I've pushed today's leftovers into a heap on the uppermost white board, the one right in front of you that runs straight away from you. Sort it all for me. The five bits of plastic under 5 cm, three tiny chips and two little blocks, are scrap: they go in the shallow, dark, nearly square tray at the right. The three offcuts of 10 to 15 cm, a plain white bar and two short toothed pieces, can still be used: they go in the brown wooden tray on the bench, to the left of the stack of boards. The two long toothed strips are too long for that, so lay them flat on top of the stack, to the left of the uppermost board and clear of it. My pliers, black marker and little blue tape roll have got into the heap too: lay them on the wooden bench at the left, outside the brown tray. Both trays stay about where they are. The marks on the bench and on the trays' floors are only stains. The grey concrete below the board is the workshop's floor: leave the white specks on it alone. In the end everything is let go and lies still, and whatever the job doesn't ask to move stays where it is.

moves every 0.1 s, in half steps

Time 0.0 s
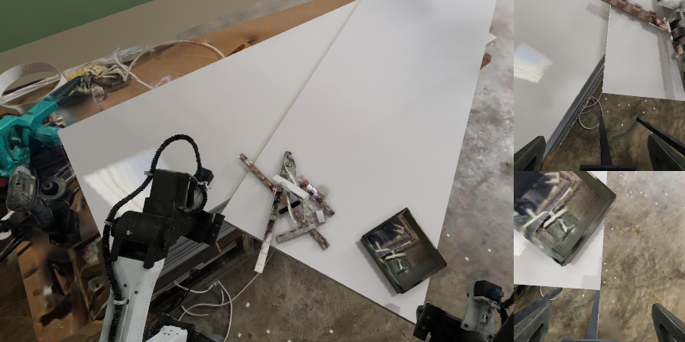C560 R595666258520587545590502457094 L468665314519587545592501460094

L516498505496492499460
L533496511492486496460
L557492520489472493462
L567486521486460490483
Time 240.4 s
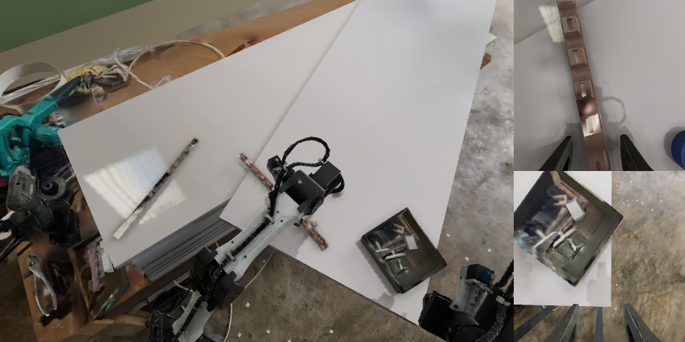C560 R593664267525585547588501453042 L518689337478585548589497546043

L490514507500498506500
L490514507498498507500
L488514508498498507500
L488514508498498507500
L490514507498498507500
L490514507498498507500
L488514508498498507500
L490514507498498507500
L490514507498498507500
L488514508498498507500
L488514508498498507500
L490514507498498507500
L488514508498498507500
L488514508498498507500
L488514508498498507500
L490514507498498507500
L490514507498498507500
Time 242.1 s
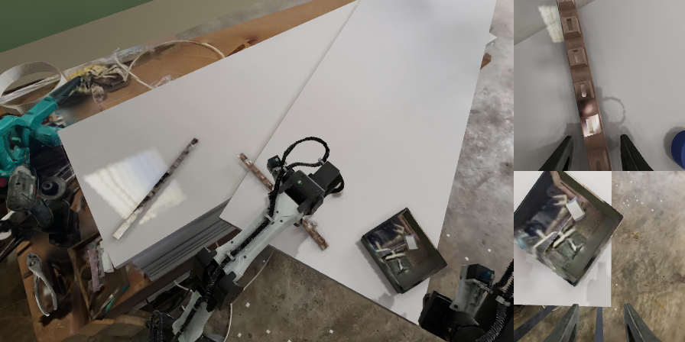C560 R593664267525585547588501453042 L518688338478585548589497546043

L490514507498498507500
L491512505498498507500
L493512504498498507500
L495512504498498507500
L495512504
L497512505
L497512505
L497512505
L497512505
L497512505
L497512505
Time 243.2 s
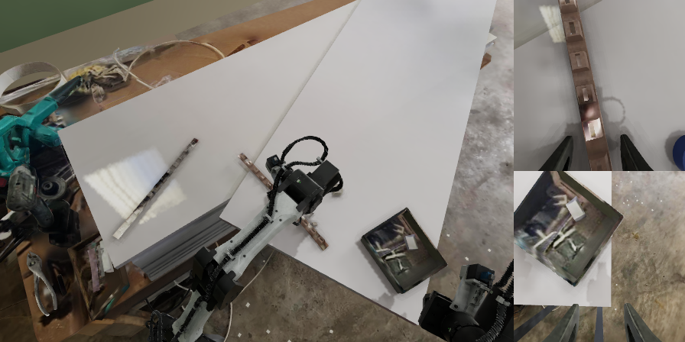C560 R593664267525585547588501453042 L517688338478585548589497546043

L497512505
L496512501
L496512501
L496508501
L496506501
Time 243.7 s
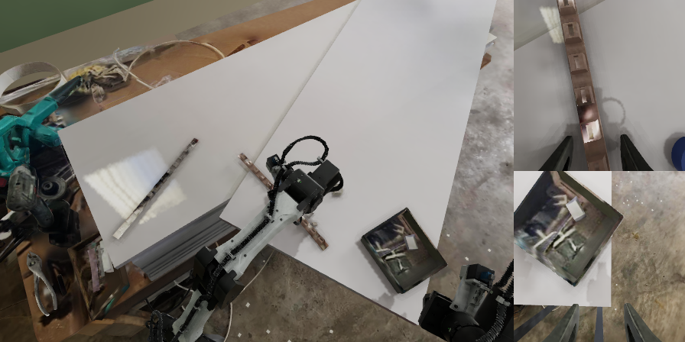C560 R593664267525585547588501453042 L518689339477585548589497546043

L496506499497500505460
L493506498497500503460
L495506497499500503477
L497506497497500503480
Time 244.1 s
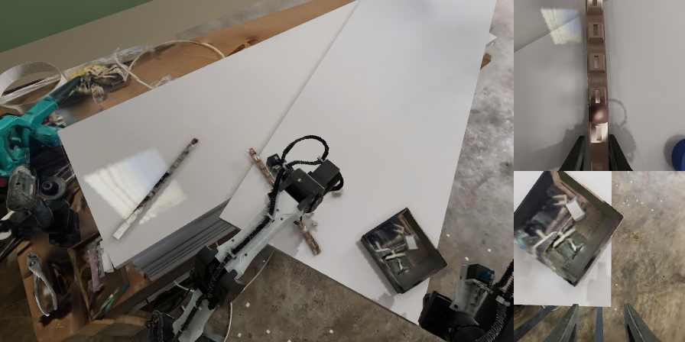C560 R593664267525585547588501453042 L517689339477584548589498547021

L497506497497500503480
L497506497497500503480
L497484497506502498490
L497464499512504492490
L504422499522508485490
L506378498533510477490
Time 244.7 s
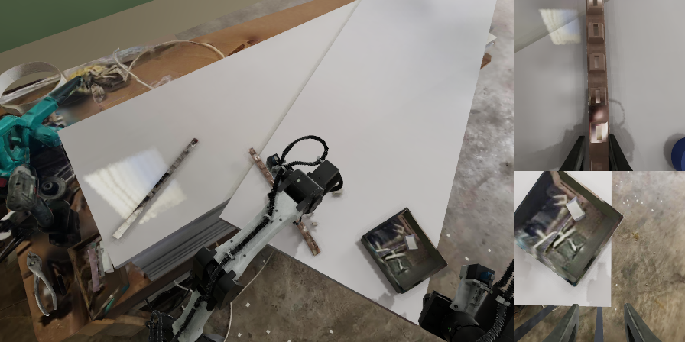C560 R593664267525585547588501453042 L517688339478584549589497545021

L503382495528510483490
L496396493520508491490
L494410494517506495490
L488430489513504500490
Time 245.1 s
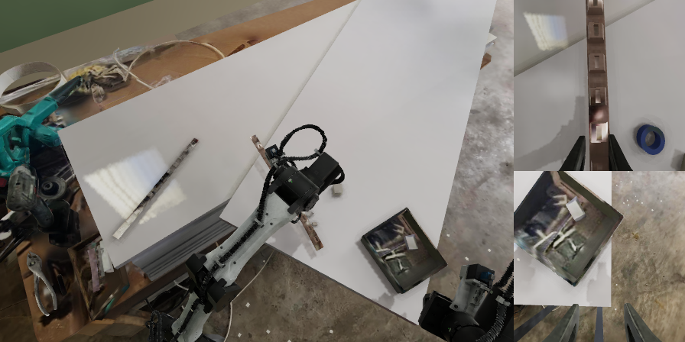C560 R593664267525585547588501453042 L518675340486581558589485542021

L487462492507502502490
L488482495503498501490
L491486497
L495486497
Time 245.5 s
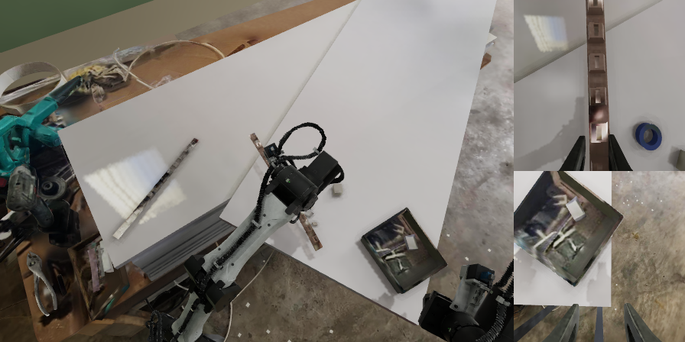C560 R593664267525585547588501453042 L517674340486580558590486542021

L499486496
L499486496
L496486495
L497486497
L499486496
L496486495
L497486497
L499486496
L496486495
L498486494
L499486496
L485488500
L474488504
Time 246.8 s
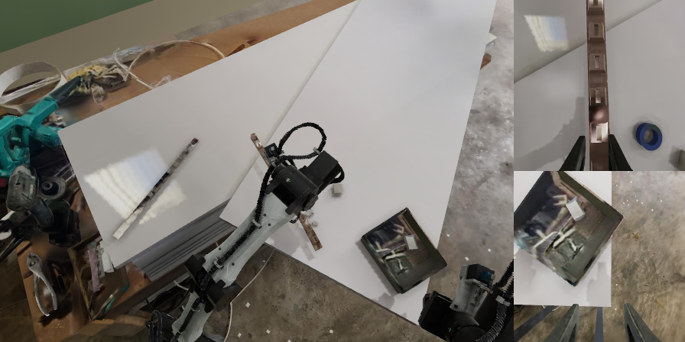C560 R593664267525585547588501453042 L517675340484581556590488542021

L451490511504506501490
L438470522509512495490
L427446527513522488490
L429434535516532484490
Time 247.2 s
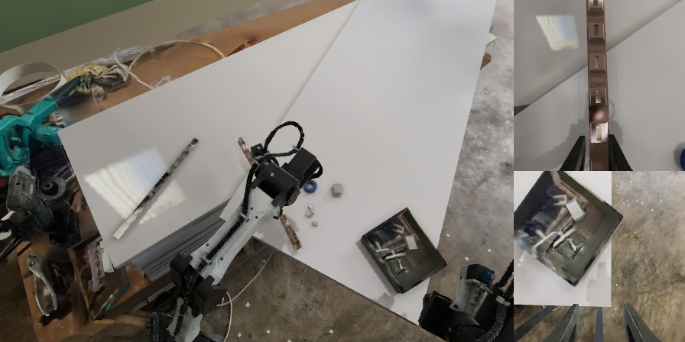C560 R593664267525585547588501453042 L505680342481583552592496540021

L452442528515532487490
L459452530513538489490
L460462532510546491490
L464464526508544491490
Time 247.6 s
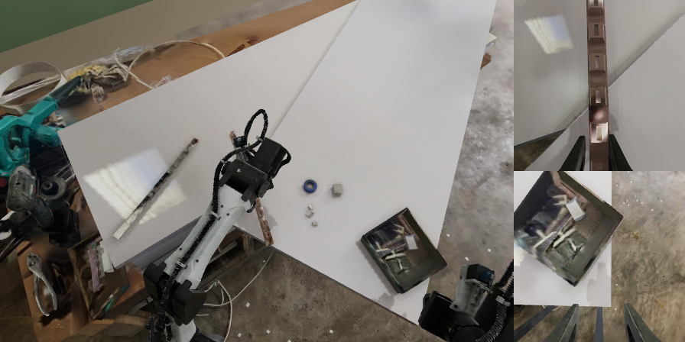C560 R593664267525585547588501453042 L493680347489585551596496527021

L453456530512546492490
L453452530515552493490
L467454521515546493490
L462452527515550493490
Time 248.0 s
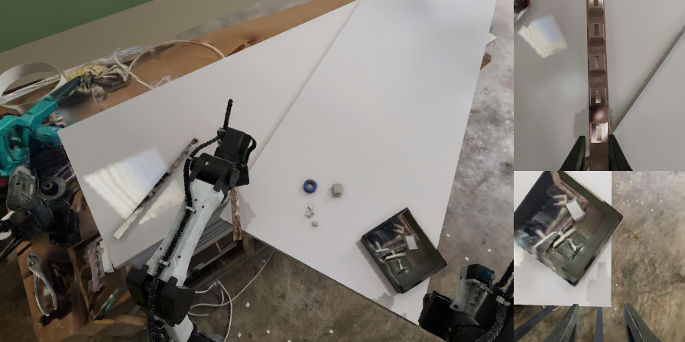C560 R593664267525585547588501453042 L481680351497587549599497511021

L460454527515554495490
L473454521517548493490
L462452525517548495490
L463452528518554497490
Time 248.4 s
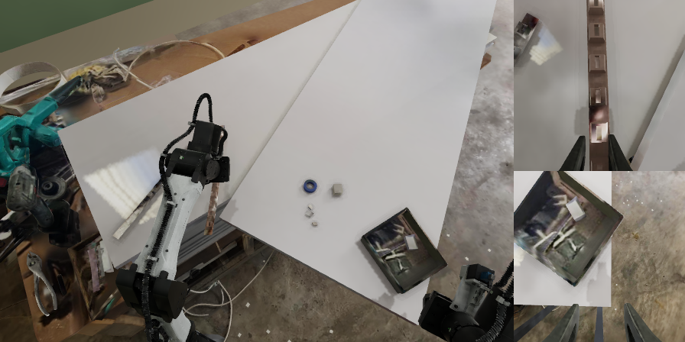C560 R593664267525585547588501453042 L471681354505588547600497493021

L474450525518548497490
L463458530518548498490
L463480528513552500490
L468490525508550500490
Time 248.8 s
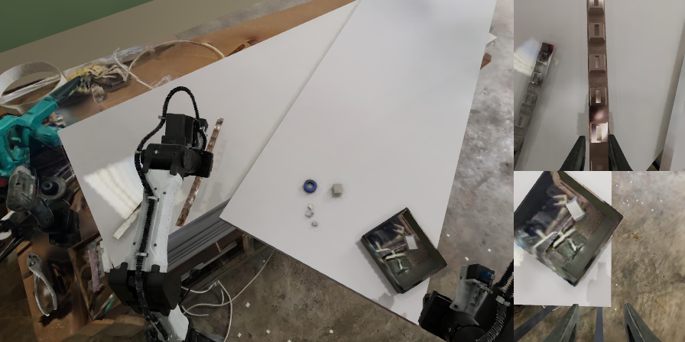C560 R593664267525585547588501453042 L461678359513587548597499475021

L470512524508546500490
L487522519510544499490
L498526515512542498490
L502526520512536498490
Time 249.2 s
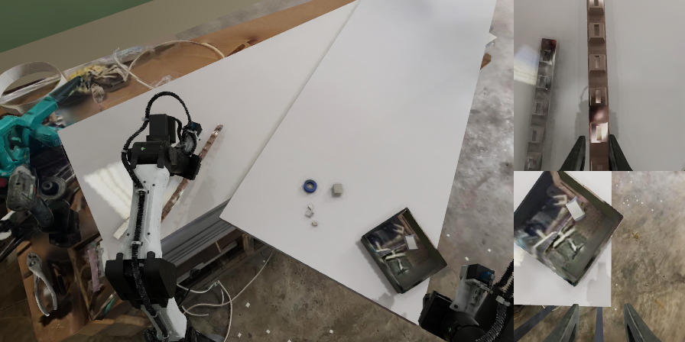C560 R593664267525585547588501453042 L454685360519588543591500460021

L509516520518526497490
L514506519523518495490
L517502515523514493490
L516484512523510495490
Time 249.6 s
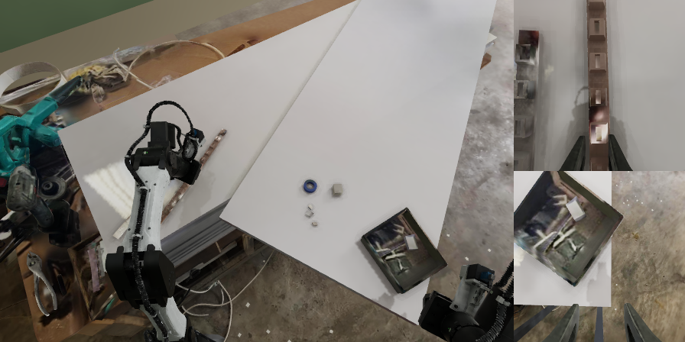C560 R593664267525585547588501453042 L454693362522588543589500454021

L515472508520508496490
L514474504515506495490
L514480504511506496490
L514486504509506495490
L513490502507504496490
L511494503507504496490
L513494502507504496524
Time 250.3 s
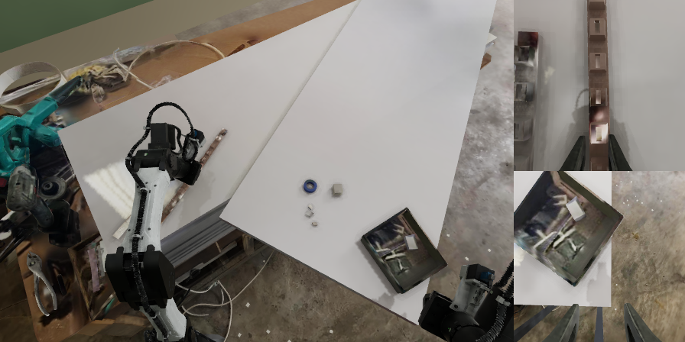C560 R593664267525585547588501453042 L454693362522587544588501453022

L513494502507504496524
L511494503507504496520
L511494501505504496500
L511494501505504496500
L511494501505504496500
L511494501505504496500
L511494501505504496500
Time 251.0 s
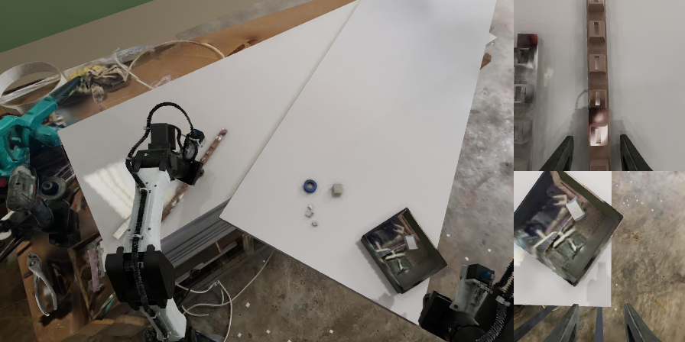C560 R593664267525585547588501453042 L454694362523587544588501453043

L511494501505504496500
L510494499505504496500
L510494497
L510494497
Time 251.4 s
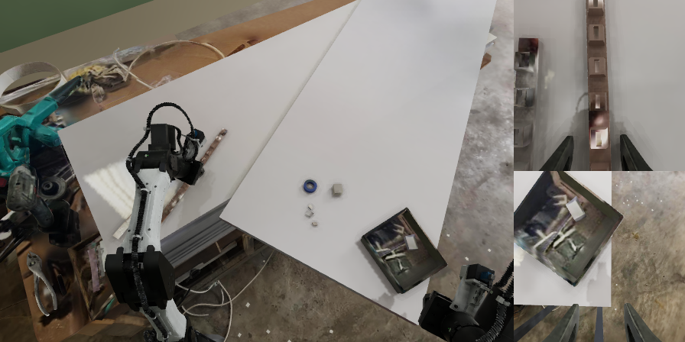C560 R593664267525585547588501453042 L454694363523586546588501453043

L509494495
L507494496
L507494496
L507494496
L507494496
L509494495
L507494496
L507494496
L505494496
L505494496
L504474492
L503454491
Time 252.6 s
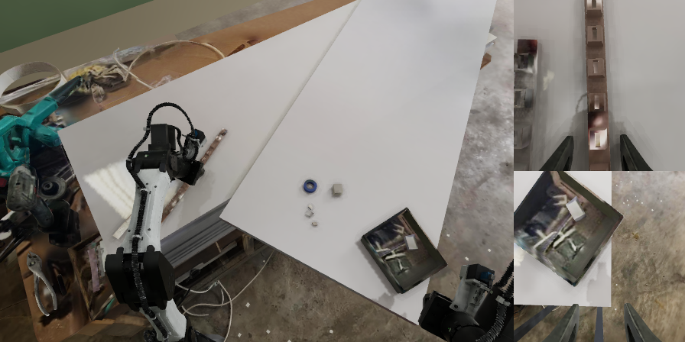C560 R593664267525585547588501453042 L455693363524586546588501452043

L503426489499502498513
L501400489501502497513
L511398488499504498507
L520418477493506498500
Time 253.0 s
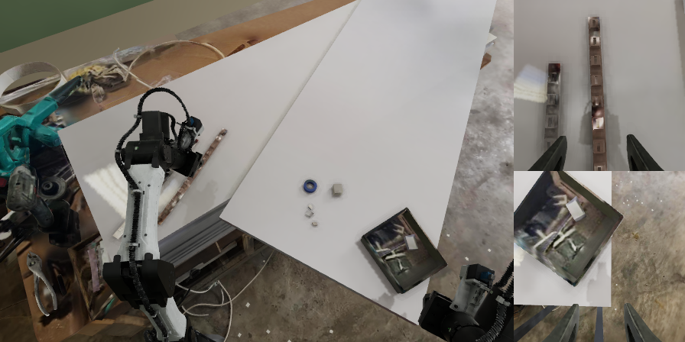C560 R593664267525585547588501453042 L455677363524583550587504451055

L547454469487506500500
L568476462485506500500
L590484461487508500500
L565486473492502500500
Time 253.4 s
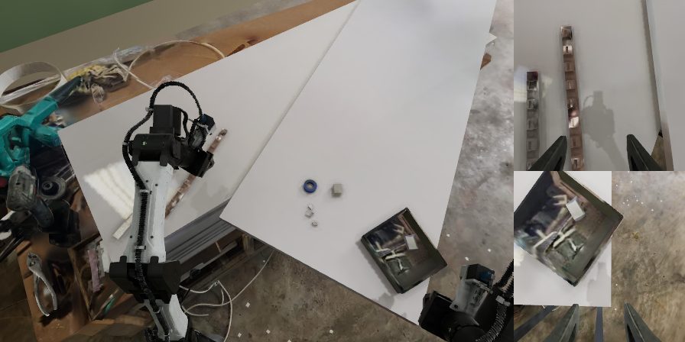C560 R593664267525585547588501453042 L466673359529585544583501445055

L555486481496498501500
L555488483499494503500
L572488482499496503500
L565486482
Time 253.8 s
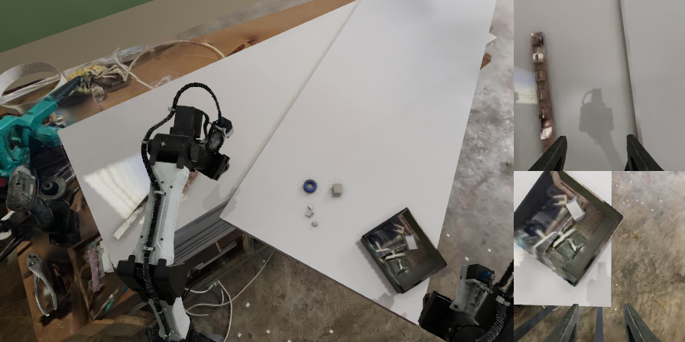C560 R593664267525585547588501453042 L477674356530586541581500442055

L564484482501496502500
L560484485503494501500
L572484484503494501500
L561484487504496501500
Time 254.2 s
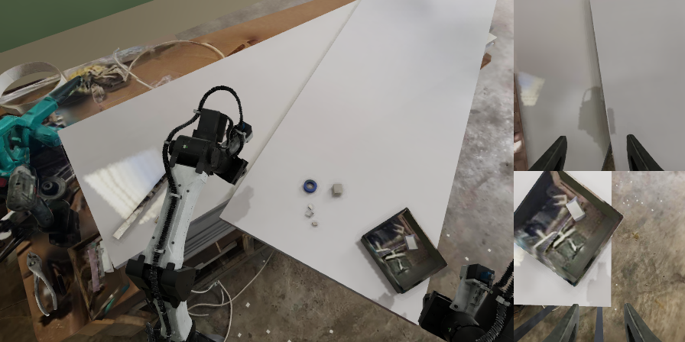C560 R593664267525585547588501453042 L488674352531587538579499439055

L562482489504494501500
L562482491505494503500
L577482491505494503500
L565484494504494501500
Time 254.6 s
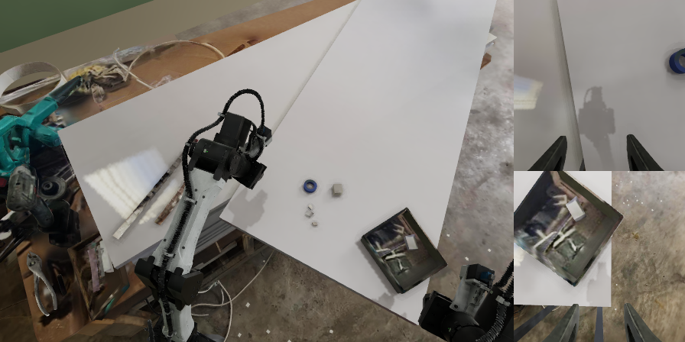C560 R593664267525585547588501453042 L500672349532587538577500436055

L563492493503494501500
L560496492501492504500
L574494489501494504500
L565492488501494504500
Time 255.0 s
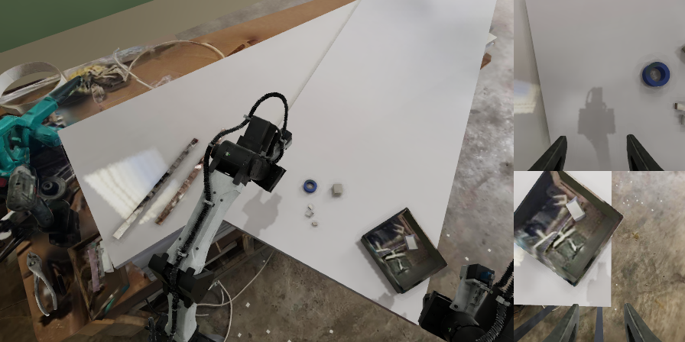C560 R593664267525585547588501453042 L512672347533587537575500434055

L558494492503492501500
L551496496504490501500
L560494498508492498500
L573492498510494497500
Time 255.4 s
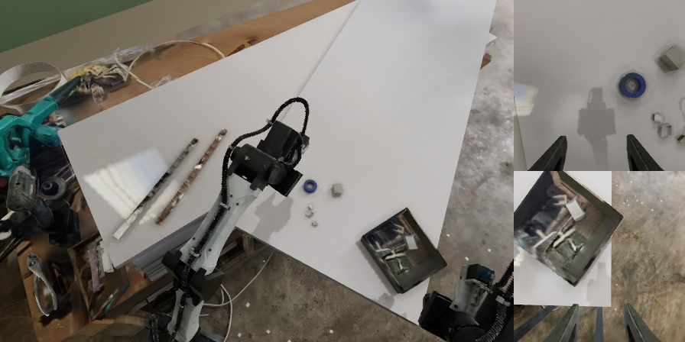C560 R593664267525585547588501453042 L522673344534587537574500432055

L573496500511494494500
L566496504511492494500
L557500507509492495500
L550500514509490495500
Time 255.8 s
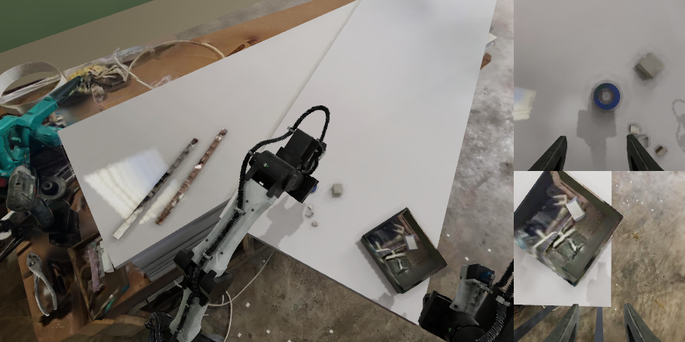C560 R593664267525585547588501453042 L531675341535586536572500431055

L538496520509490495500
L529486514511490494500
L526478509513490494500
L523476507514490491500
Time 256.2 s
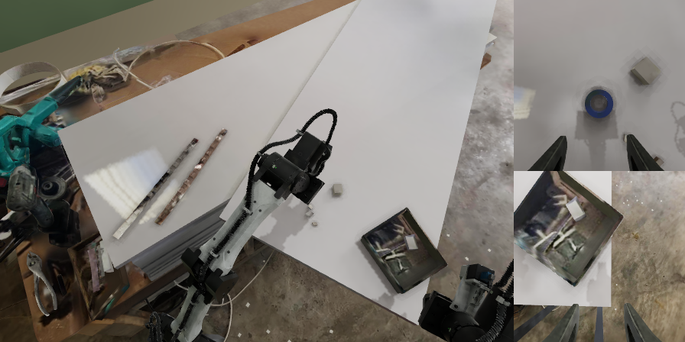C560 R593664267525585547588501453042 L534676340535586536573500431055

L521482512513492494500
L511488515509492495500
L504480520511492494500
L503484522509492495500
L503486522509492495500
L505486522509494495500
L506486519509494495500
L505486517509494495500
